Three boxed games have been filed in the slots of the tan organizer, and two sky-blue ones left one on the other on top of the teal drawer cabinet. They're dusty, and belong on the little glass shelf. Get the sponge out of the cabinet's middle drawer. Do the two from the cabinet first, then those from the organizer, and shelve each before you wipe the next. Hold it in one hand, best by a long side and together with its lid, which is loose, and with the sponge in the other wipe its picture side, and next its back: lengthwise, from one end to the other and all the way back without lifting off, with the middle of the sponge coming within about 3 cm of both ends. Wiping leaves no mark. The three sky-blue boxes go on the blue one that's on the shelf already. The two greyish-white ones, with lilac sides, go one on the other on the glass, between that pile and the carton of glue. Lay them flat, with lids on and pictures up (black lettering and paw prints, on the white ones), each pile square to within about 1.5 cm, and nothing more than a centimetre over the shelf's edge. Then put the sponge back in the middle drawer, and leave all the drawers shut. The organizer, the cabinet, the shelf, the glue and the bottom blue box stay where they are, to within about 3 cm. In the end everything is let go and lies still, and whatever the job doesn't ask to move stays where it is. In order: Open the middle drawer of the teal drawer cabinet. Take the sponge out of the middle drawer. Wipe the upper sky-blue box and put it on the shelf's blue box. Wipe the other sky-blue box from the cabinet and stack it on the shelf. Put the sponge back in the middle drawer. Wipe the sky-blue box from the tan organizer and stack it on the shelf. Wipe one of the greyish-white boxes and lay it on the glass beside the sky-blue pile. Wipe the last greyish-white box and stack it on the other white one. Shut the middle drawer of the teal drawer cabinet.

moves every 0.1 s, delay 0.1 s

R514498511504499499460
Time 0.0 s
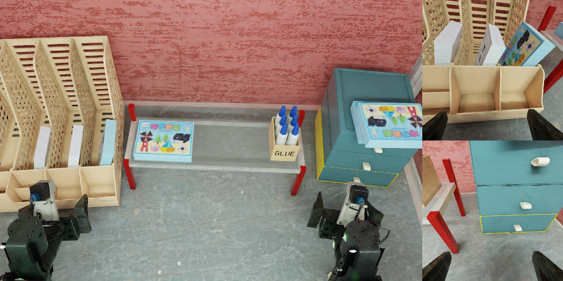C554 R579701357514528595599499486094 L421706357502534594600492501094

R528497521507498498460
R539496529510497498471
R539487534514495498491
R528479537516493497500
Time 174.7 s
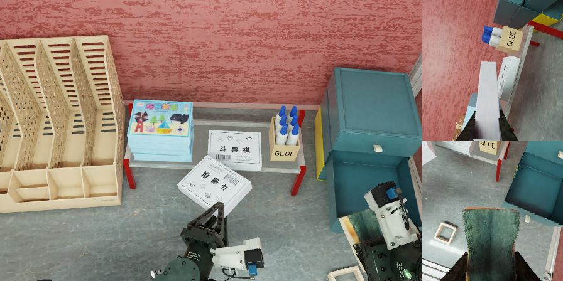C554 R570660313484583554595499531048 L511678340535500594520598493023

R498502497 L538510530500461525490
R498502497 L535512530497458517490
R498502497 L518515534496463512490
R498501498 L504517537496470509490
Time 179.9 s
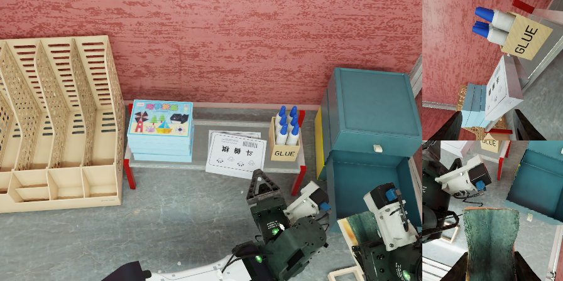C554 R570660313483583553595500530048 L529678356482510598535594496063

L461517492480487429505
L457516491478485424500
L461512494478484421500
L468511495479484422500
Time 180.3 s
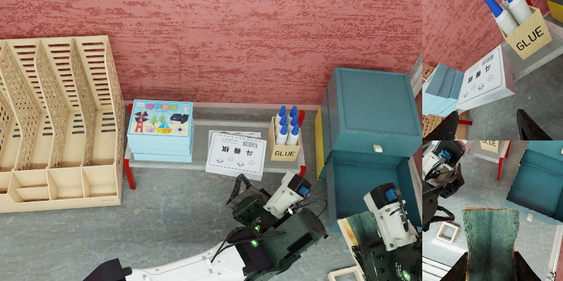C554 R570660313483583553595500530048 L523683355488533594577563488069

L479519501483487442500
L491526508487491462500
L498524505491496479500
L498518501494498490500
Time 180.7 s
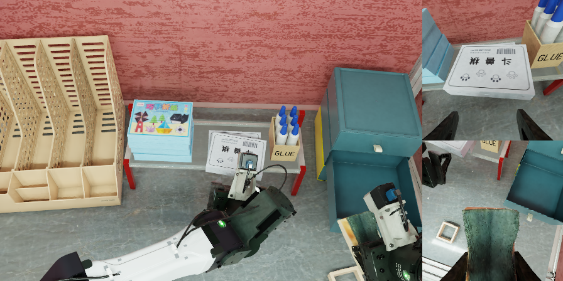C554 R570660313483583553595500530048 L517685357501550586599509493069

L496513499496498496500
L494510499497498499500
L493509499
L493509500
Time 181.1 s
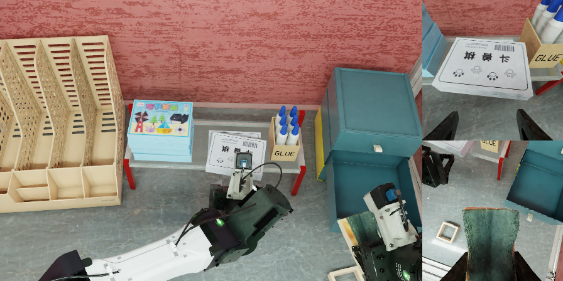C554 R570660313483583553595500530048 L518687357505553585600501494069

L492509500498499502500
L492509500498499502500
L492508500498499502500
L491509500498499503500
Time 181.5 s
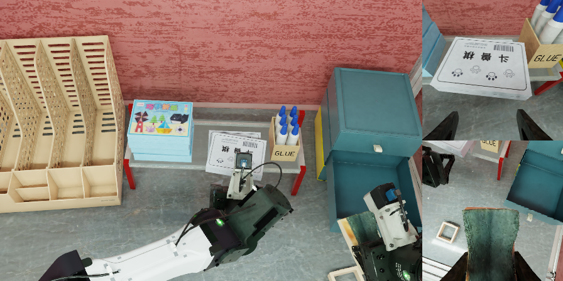C554 R570660313483583553595500530048 L519687357505553585600500494069

L491509500498498503500
L491509500498498503500
L490509500498498503500
L490509500498498503500
L490509500498498503500
L490509500498498503500
L491509500498498503500
L491509500498499503500
L492507500498499503500
L493506500499499503500
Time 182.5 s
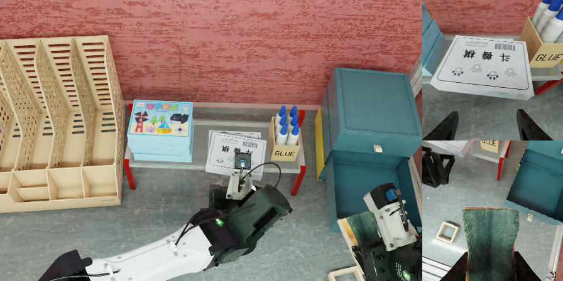C554 R570660313483583553595500530048 L518688357505553584600500494069

L494505499
L494505499
L494504499
L495503500
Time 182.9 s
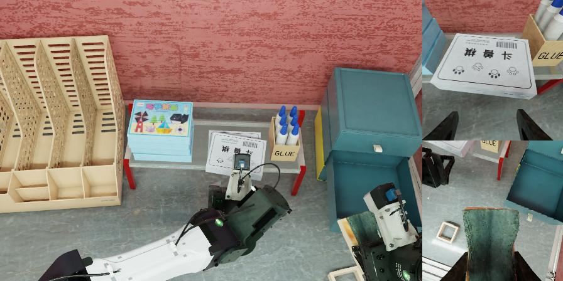C554 R570660313483583553595500530048 L518689357505554584600501494069

L495503500
L495503500
R501499499 L496512508498500505500
R501499499 L497521517496501507500
R508497525505487494500 L498520524496501507500
R514496551510473487500 L499514526497501506500
R522500568514462483500 L500504523498502504500
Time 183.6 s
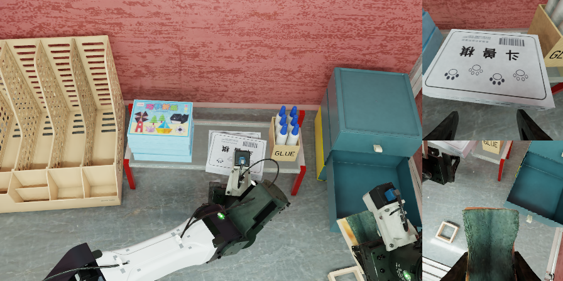C554 R571660315482583553594498535048 L517694362502556583600503495069

R526508576515456480500 L502498522499502503500
R530513570518453479500 L501497523499502503500
R532511564522452479500 L500500524499501503500
R535512558522453481500 L498502516498501504500
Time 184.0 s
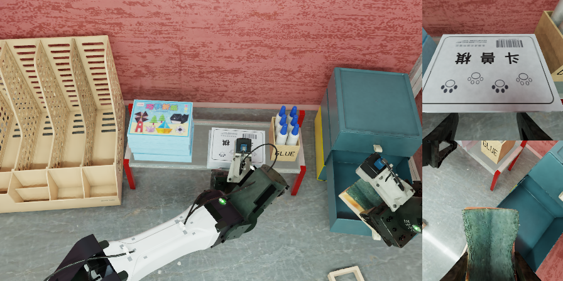C554 R581668337475583549574483565048 L518693369502556583600503495069

R536520553519456483500 L498503508498502504500
R530533539508461490500 L492485483500501502500
R523541526499466495500 L486467464503500501500
R517545514490473498500 L476460456504501500524
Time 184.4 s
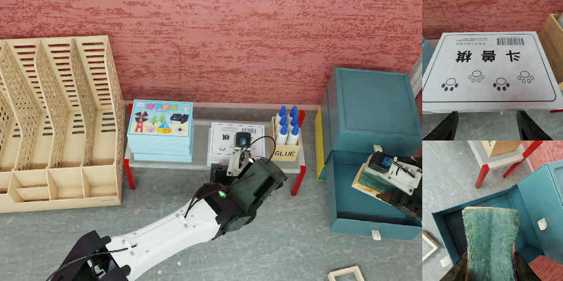C554 R593678353468582548542467585048 L517694370501557582600505495069

R514548504483479500500 L473447457508502497524
R505545498482483501500 L461454466509503495513
R500543495481486502500 L449470475508503496500
R496539491482489502500 L440483479507503498500
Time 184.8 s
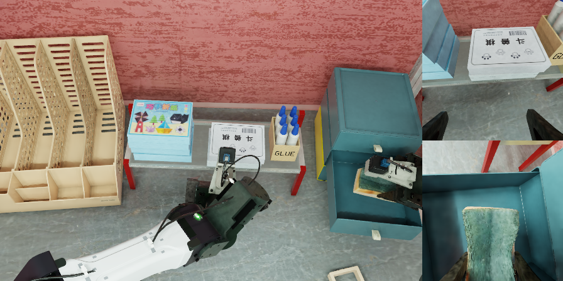C554 R599694360461586532523476594048 L507685356505555583600504491092

R495535491484491502500 L437487483506504498500
R494532490487493502500 L438485484507506497500
R496530490489495501500 L441483483508507497500
R498520490491496501500 L443481482509508497500
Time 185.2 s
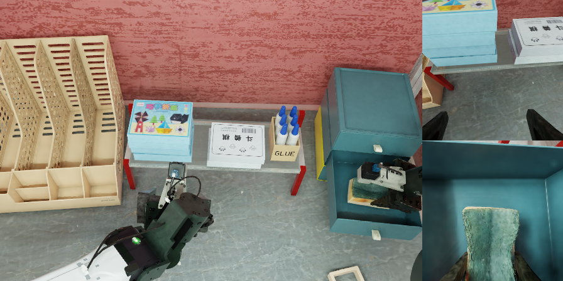C554 R598704361458589519516486598048 L484685349506554584599504490092

R499513490493498501500 L443482481509508497500
R498509490494498501521 L443483480508508497500
R498508490494498501521 L443483480508508498500
R500482488498501502513 L466487486506508499500
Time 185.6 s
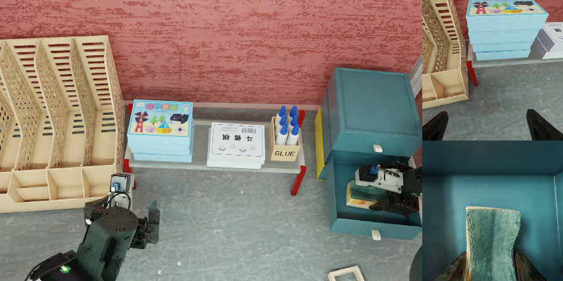C554 R598707361458589518515487598061 L461682343510548587599501488092

R502456486503504502500 L489492493504508500500
R503443482509508502500 L506497498502508502500
R503433478516510501500 L507501498501506502500
R500434471520517502500 L505501498501504502500
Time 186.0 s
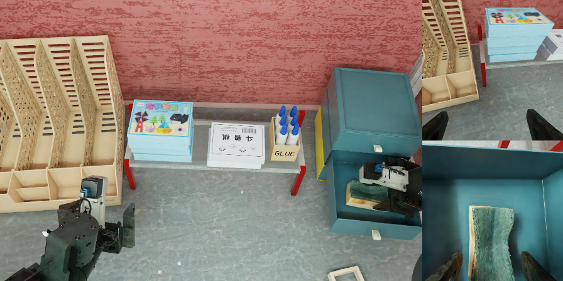C554 R599699359459588524517481597068 L454679341514545588599500485092

R498443470521521502500 L504500499501503501500
R493461473514532504478 L503500499501503501500
R492473478508540506478 L503500499501503501500
R492485481506549512488 L503499499501503501500
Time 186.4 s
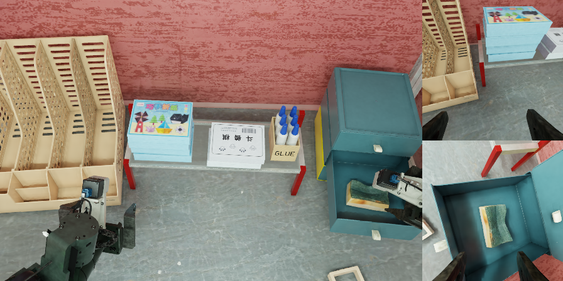C554 R597682348469582549538464585052 L455679341514545588599500484092

R495492482505555516500 L503500499
R498495481508558522500 L503499499
R503493483512560526500 L503499499
R506498484518556529500 L502499499
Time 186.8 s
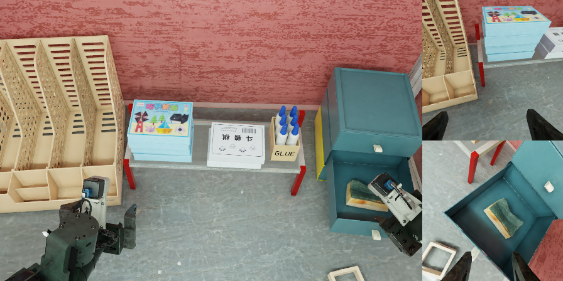C554 R592681338486575564578468555046 L455680341515545588599500483092

R508503486523551531500 L502499499
R508513489526542528500 L502499499
R508516492529534525500 L502499499
R508523497533523517500 L502499499
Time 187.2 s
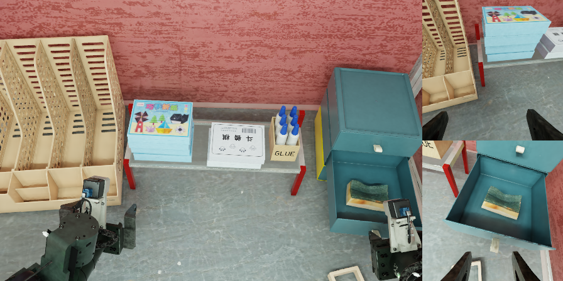C554 R590689329501561580599487509046 L455680341515545588599500483092

R508526499536516511500 L502499499
R509507505529510504500 L502499499
R510481511523507500500 L501498499
R511460516519505497500
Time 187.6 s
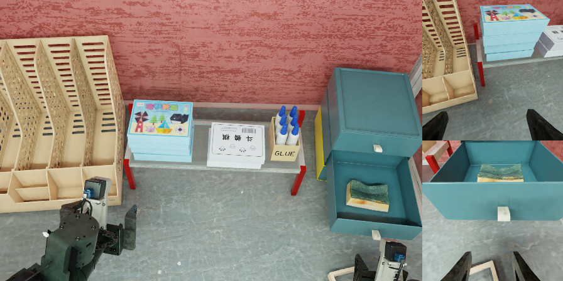C554 R589706325506544590600501492046 L455680341516545588598501482092

R510467512514504497500 L501498500
R509479507508503498500 L501498500
R508485505505503498500 L501498500
R506488504504503498500
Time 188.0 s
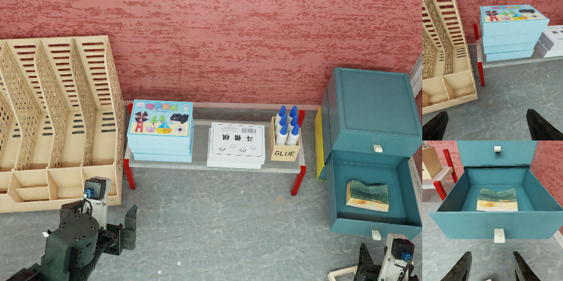C554 R590699327508533594600501491046 L455680341516545588598501482092

R506490503503503499500
R507490503503503499500
R507490503503503499500
R506490503503503498500
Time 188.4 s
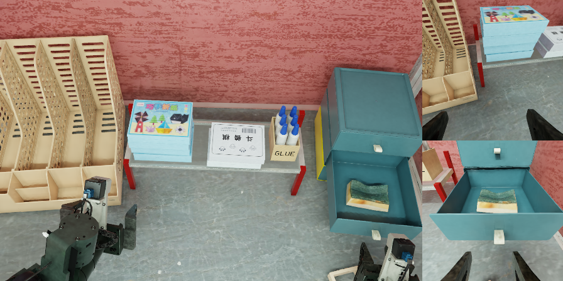C554 R590699328508533594600501491046 L455680341516545588598501482092

R506490503503503498500
R507490503503503498500
R507490503503503498500
R507491503503503498500
R506491503503503498500
R507491503503503499500
R507492502502503499500
R507493502502503499500
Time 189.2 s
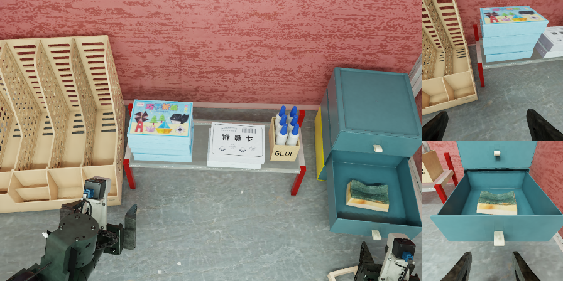C554 R590698328508532594600501491046 L455679341516544588598501482093

R506493502502503499500
R506493502502503499500
R506493502502503499500
R506493502502503499500
R506493502502503498500
R505493502502502499500
R506499510503503499500
R507506519504503499500
R509503531506503499500
R510493540510503497500
R511477548514503496500
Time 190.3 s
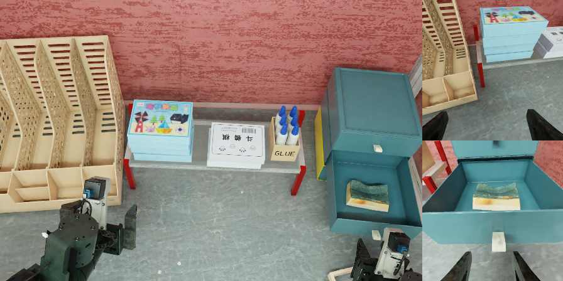C554 R591706332508538592599503490046 L455679341516544588598501482093

R512464556517503495500
R513464558517503495500
R512472555514503496500
R511481552511503497500
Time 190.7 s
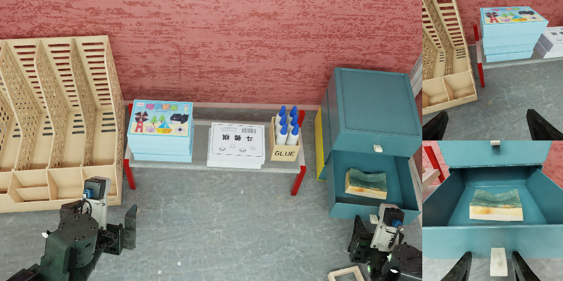C554 R593705348508532595600502490046 L455679341516544588598501482093

R510484551510503498500
R510486551509503498500
R509489551508503498500
R509494545505502499500
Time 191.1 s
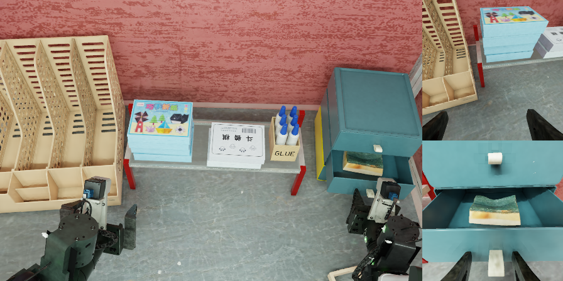C554 R595703364509526596600501490046 L455679341516544588598501482093

R508500540502502499500
R507501531
R506503525
R505505520
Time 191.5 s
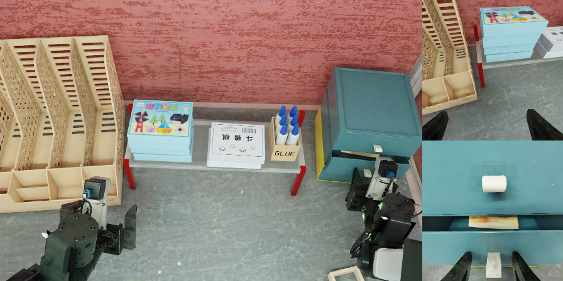C554 R597702376509522597600500490046 L455679341516544588598501482093

R505506519498502500500
R504506514498503500500
R504506508498503500500
R502500486497501500500
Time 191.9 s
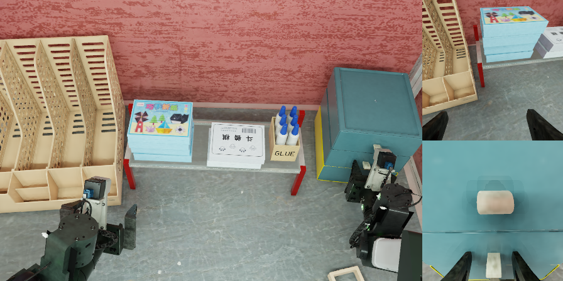C554 R598702380510522597600500490046 L455679341516544588598501482093

R500495468497500500500
R498493455495500499500
R497487453496500498500
R499486457497500498540
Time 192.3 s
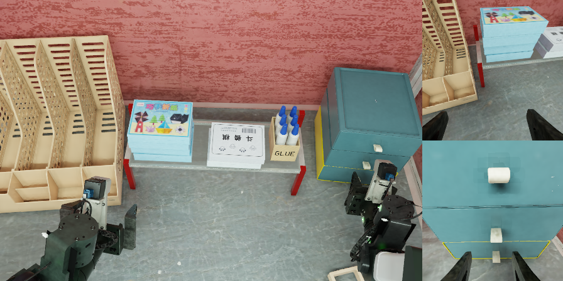C554 R596701371509525596600501490046 L455679341516544588598501482093

R498492457495500499540
R498494456493501500529
R498493456492501500509
R499498469493500500505
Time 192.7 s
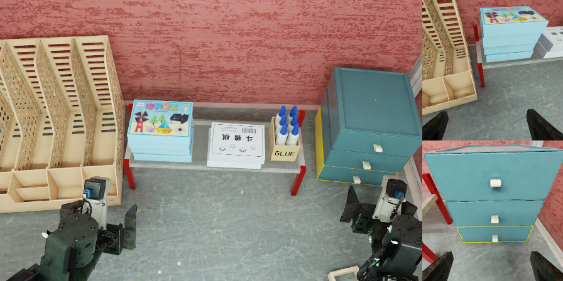C554 R594695357510526596599500490091 L455679341516544588598501482093

R501507483493500500500
R501518493492500500500
R501519495492500500500
R501515496494500500500
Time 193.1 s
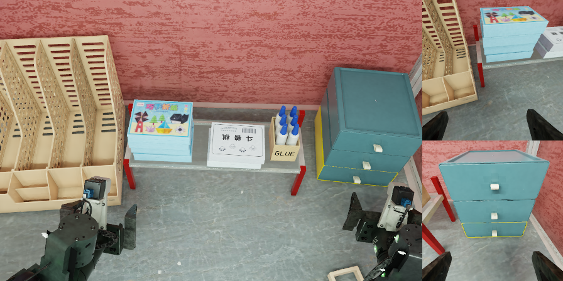C554 R594692352510527596599501489093 L455679341516544588598501482093

R502512497495500500500
R502511498496500499500
R502510498496500499500
R502509498497500499500
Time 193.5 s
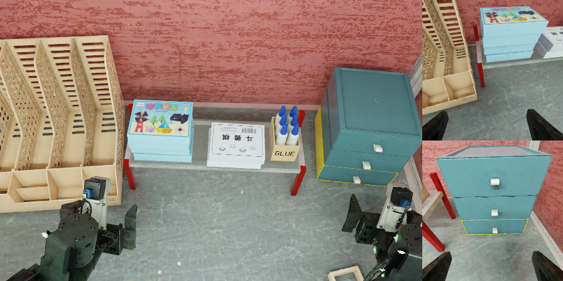C554 R594693352510529595599501490093 L455679341516544588598501482093

R502509498497500499500
R502508498497500499500
R502509498497500499500
R502508498497500499500
R502509498497500499500
R502509498497501499500
R502509498497501499500
R502508498497501499500
R503508498497501499500
R503508498497501499500
R503508498497501499500
R502508498497501499500
R502508498497501499500
R502508498497500499500
R502508498497500499500
R502508498497500499500
R502508498497501500500
R502508498497501500500
R502507498
R502507498
R502507498
R502506499
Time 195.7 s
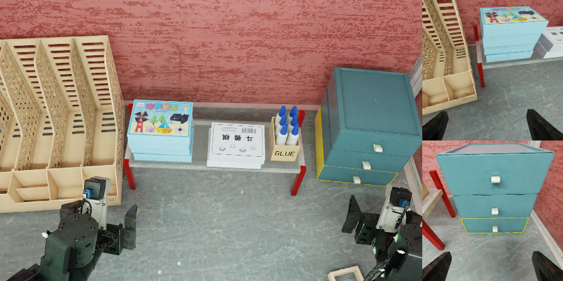C554 R594693351510530595599500490093 L455679341516544588598501482093

R503506499
R503506499
R502506499
R503506499
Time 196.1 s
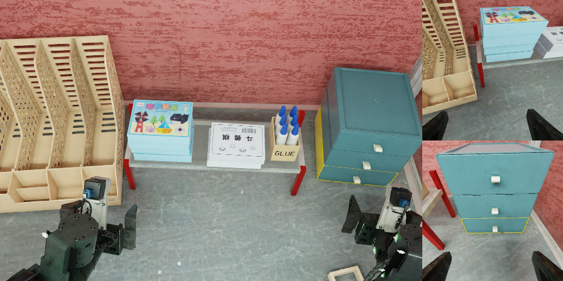C554 R594694351510530595599501490093 L455679341516544588598501482093

done
